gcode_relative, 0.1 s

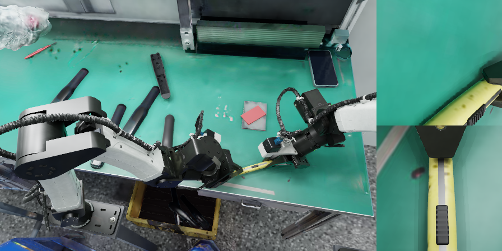R 222 -104 16, -31 65 -69, 90 43 1, 15. L 185 -25 27, 33 -72 -62, 26 -56 79, 0. Camera -83 -2 717, 48 17 -86, 19 -98 -9

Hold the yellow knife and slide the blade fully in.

T1 G91 G1 X-0.6 Y0.7 Z0.1 A-0.1 B0.1 C0.4 S11.7
